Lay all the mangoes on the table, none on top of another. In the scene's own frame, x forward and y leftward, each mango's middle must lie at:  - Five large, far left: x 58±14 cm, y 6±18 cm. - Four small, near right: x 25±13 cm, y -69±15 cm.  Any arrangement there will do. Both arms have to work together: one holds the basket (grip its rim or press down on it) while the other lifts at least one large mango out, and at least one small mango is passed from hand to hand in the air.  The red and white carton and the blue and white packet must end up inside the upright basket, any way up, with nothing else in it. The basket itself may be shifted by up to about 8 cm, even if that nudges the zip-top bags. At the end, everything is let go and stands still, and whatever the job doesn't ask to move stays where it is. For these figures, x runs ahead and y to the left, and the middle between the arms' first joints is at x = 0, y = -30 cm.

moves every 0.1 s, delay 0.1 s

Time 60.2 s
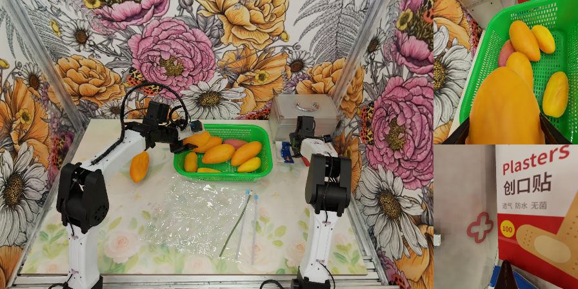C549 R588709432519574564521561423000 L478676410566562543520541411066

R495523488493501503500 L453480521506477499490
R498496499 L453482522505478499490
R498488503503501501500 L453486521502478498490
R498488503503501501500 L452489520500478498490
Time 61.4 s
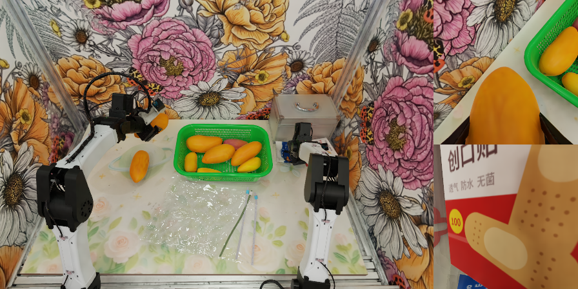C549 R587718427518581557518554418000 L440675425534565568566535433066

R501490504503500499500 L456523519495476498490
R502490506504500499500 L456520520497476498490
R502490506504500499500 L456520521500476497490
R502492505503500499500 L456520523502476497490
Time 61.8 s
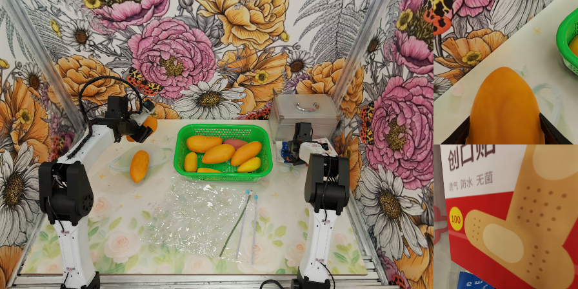C549 R587717427517581557518554418000 L427684429521570568580528447066

R501494505 L457520524504477497490
R501496504 L457523524505477497490
R501497504 L458527523505477496490
R501497503 L458530521506477496490
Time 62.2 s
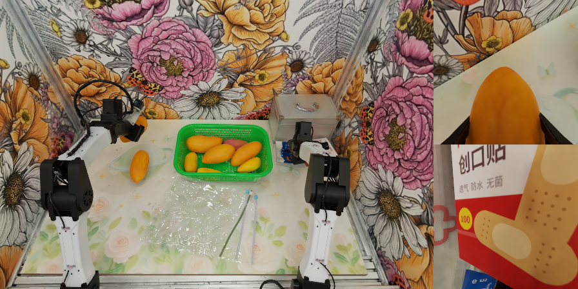C549 R587716428518580558518555419000 L416689435510568573589526463066

R501498502 L459532520506478495490
R501499502 L460532520507478495490
R501499502 L462530520508480496490
L465528517508482496490
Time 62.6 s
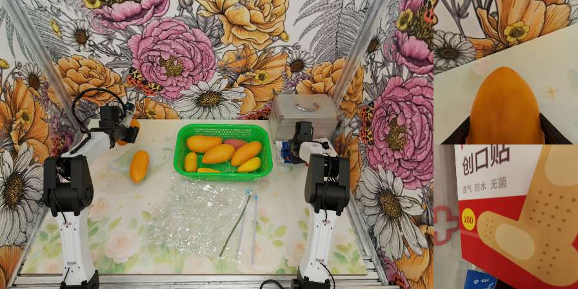C549 R587716428518579558519555419000 L408697440502566576595523478066

L471523513507484497490
L476520511506487498490
L480517509506489499490
L483517507505490499490
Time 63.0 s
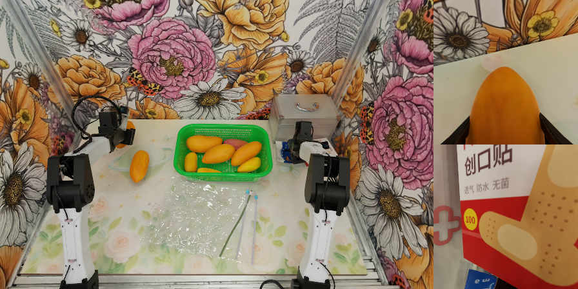C549 R587716428518579559519556419000 L401704444496562579597520489066

L483517505504491499490
R500502499 L484517504503491499490
R500502499 L486514502502492500490
R500502499 L487514501502493500490
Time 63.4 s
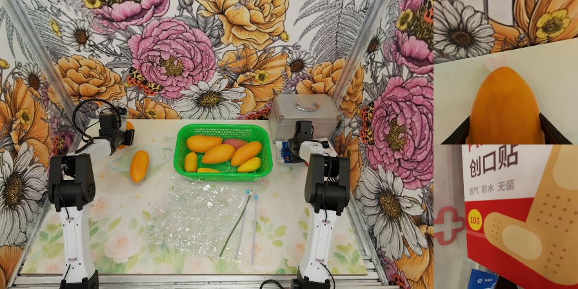C549 R587715428518579559519556419000 L400707445494560580598519493066

R500502499 L488515501502494501490
R500502499 L488517501502494501490
R500502499 L488519500501494501490
R501502499 L489517499500494500490
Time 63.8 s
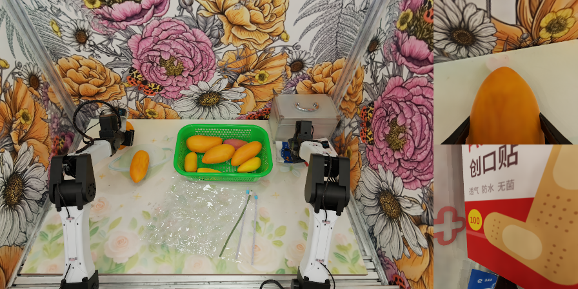C549 R587715428518579559519556419000 L399709446493559581598519494066

R501502499 L489513499501494500490
R500502499 L490510500501494501490
R500502499 L490510499501494501490
R500502499 L490510499500494501490
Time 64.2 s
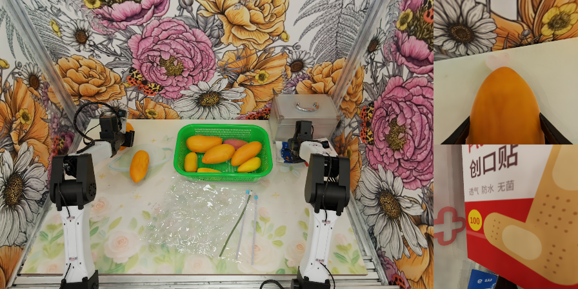C549 R587715428518579559519556419000 L399709446493559581598519495066

R500502499 L490510499500495501490
R499502499 L492510499500496501490
R500502499 L494507499500497500490
R500502499 L496505498
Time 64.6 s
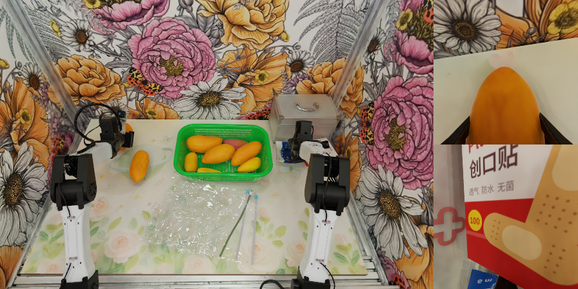C549 R587715428518579559519556419000 L397711446490558581598519498066

R500502499 L497505498
R499502499 L498505498
R500502499 L499505498
L500504498
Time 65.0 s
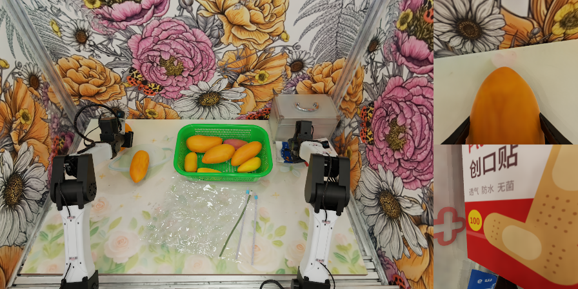C549 R587715428518579559519556419000 L396711446489557581598519500066

L500504498
L500503498
R499502499 L500503498
L500503498
L500503498
R500502499 L501503498
L501503498
L501503499
L501503499
L501502499
L501502499
L501502499
L501502499
L501502499
L501502499
L501502499
L501502499
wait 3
R503501500 L501501499499500500526
R506501501 L501501499499500500526
R508501503 L501501499499500500522
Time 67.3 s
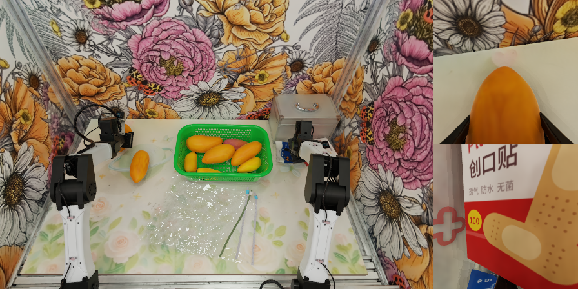C549 R587715428518579559519556419000 L396713445489559580598519500079

R510500505 L500493504503500501500
R511500507 L501470503507502503500
R510499509 L503454499509503504500
R507498509 L503446496509504505500
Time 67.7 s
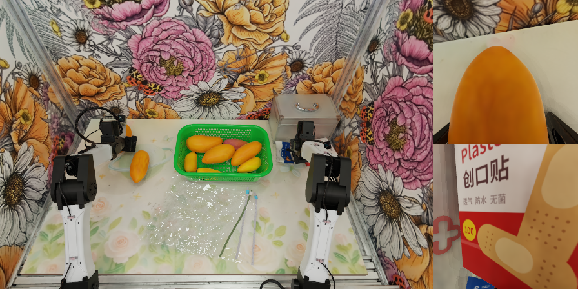C549 R590716428519580558518555418000 L397716442489563577598519498091

R506497510 L510434499510508509500
R507497511 L515423506511511512500
R507497510 L514433507511510510500
R508498509 L524440504506511510500
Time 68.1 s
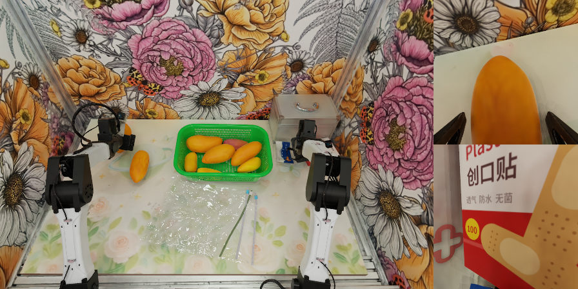C549 R591716430519579558518555418000 L398706441490561579596527492091

R508498509 L531444501503512509500
R509499510 L538442498500514509500
R509499511 L541436497501514508500
R509498511 L541434495501514508500
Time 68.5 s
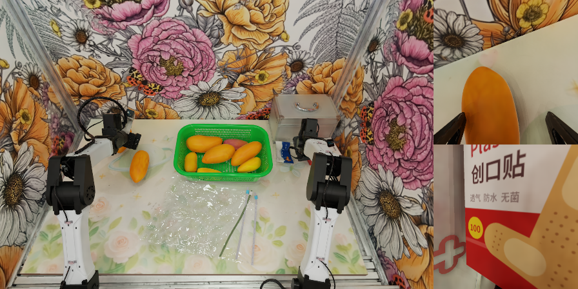C549 R593716431519579558518555418000 L406703439494565576593532481091

R509498511 L540438493500514507500
R509498511 L540443491498514506500
R509499510 L540447489497514506500
R510499510 L541450486497515505500
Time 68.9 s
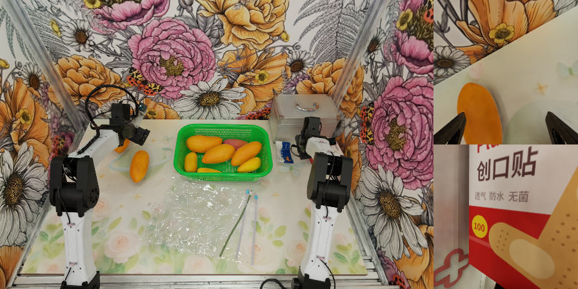C549 R596716434519579558518555418000 L419693437500570571586536465091

R510499509 L542454485496516504500
R507499508 L543458483496516503500
R504499506 L544460483497517503500
R501500505 L545469482496517503500
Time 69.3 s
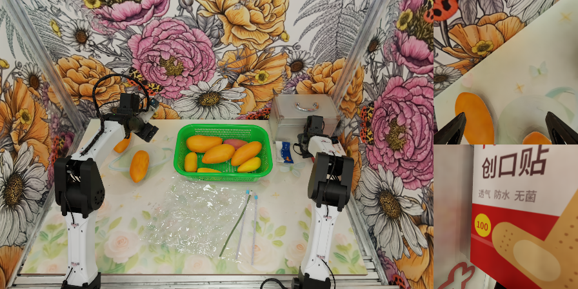C549 R599716435519579558518555418000 L431684434506575566578538451091

R500500505 L545477480496517503500
R500499505 L545482481497517503500
R501499505 L545489481496518502500
R501499503 L545491481498518502500
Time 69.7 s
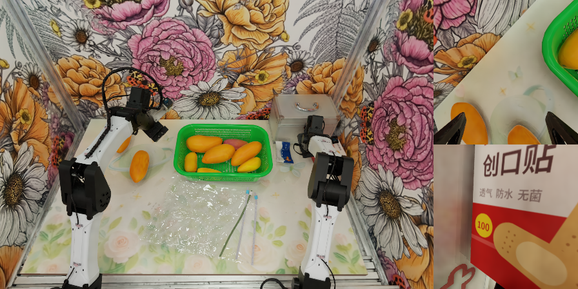C549 R598716436518579558519555419000 L444680428513579560568537437091

R501499502 L545490482499518501500
L545492481501518501500
L545493481502518501500
L544494481504517501500
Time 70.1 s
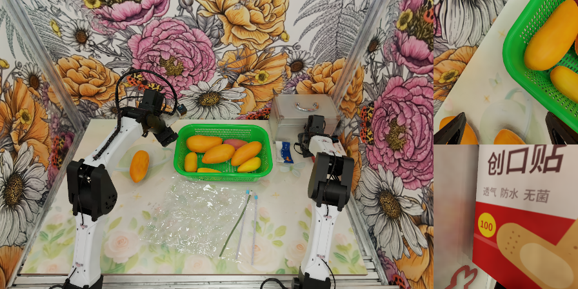C549 R599716436517579559519556419000 L456682422519582554555536425091

L543493480505517500500
L543489482508517499500
L543480484511516497500
L544473486513516496500
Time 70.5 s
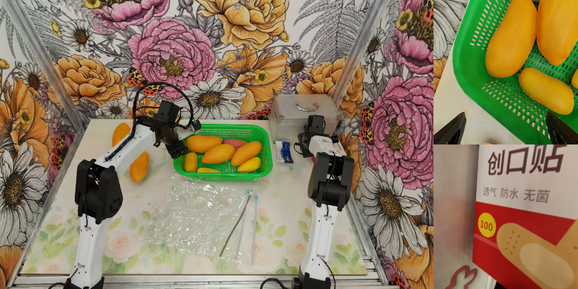C549 R599716436517579559519556419000 L467693414523586546541534416091

L545472488514516495500
L545475490514516495500
L545480490514515495500
L533476496512511495500
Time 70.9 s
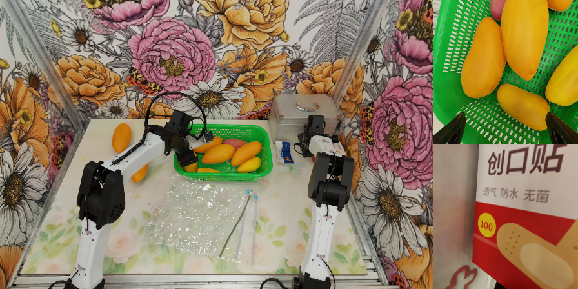C549 R599716436517579559519556419000 L477696409528584546530538413091

L531475498512510495500
L529474502512509494500
L529479501511509495500
L523481501509507495500
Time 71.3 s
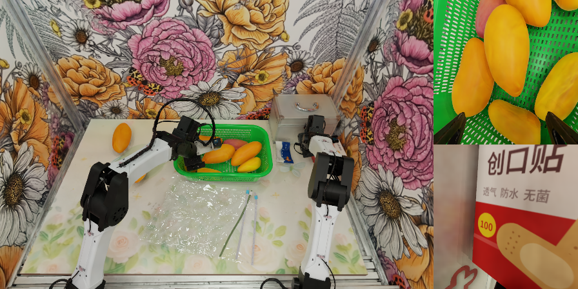C549 R599716436517579559519556419000 L485697407532582548522542412091

L522484502508506495500
L518488505506505495500
L517491506505504496500
L517494505505504496500
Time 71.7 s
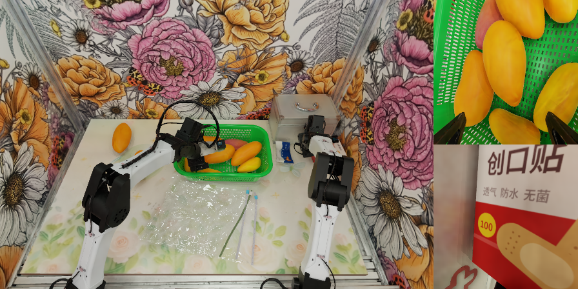C549 R599716436517579559519556419000 L488697407534580549520545413091

L519495505505504496500
L519493505505504496500
L519495505504504497500
L517493505504504497500
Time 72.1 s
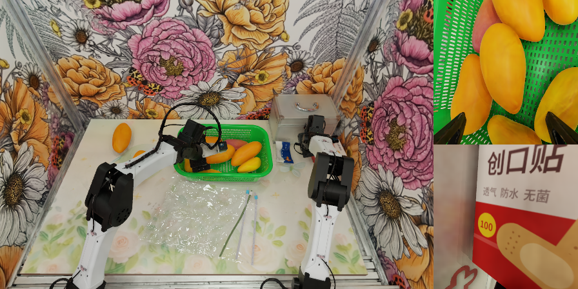C549 R599716436517579559519556419000 L490700408535579550518546413090

L515490504504503496500
L513487503504503496500
L513485503504503496500
L512485503504503496500
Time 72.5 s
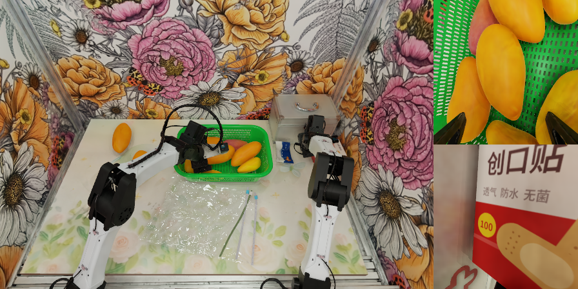C549 R599716436517579559519556419000 L491701408535580549517546413090

L512485503504503496500
L511486503504502496500
L509488503503502497500
L505491503502501498500
L501494502
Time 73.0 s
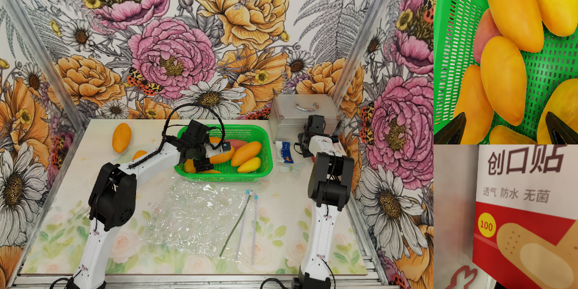C549 R599716436517579559519556419000 L494698409539577551517548414090

hold
L498502500
L498502500
L498502500
L498502500
L498502500
L498502500
L499502499
L499502499
L499502499
R496499499 L504509505500502500500
R493499497 L510515510500504500500
R489495496 L514521515500504499500
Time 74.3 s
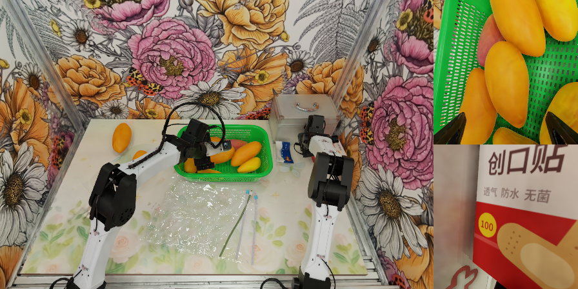C549 R599716436518579559519556419000 L495698410540577551516549414090

R486491494 L517523516500504499500
R484480492 L515518515501503499500
R481467492 L514513514502502498500
R482455490 L511508512
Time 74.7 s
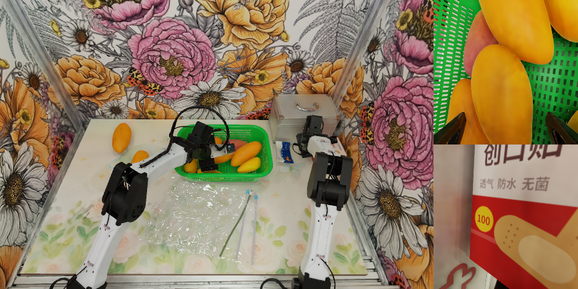C549 R596716436518580557518555418000 L500708415541577548513548413090

R484445489 L511506511
R489439491 L510504510
R493439493 L509506509
R495453494 L509508509500501499486
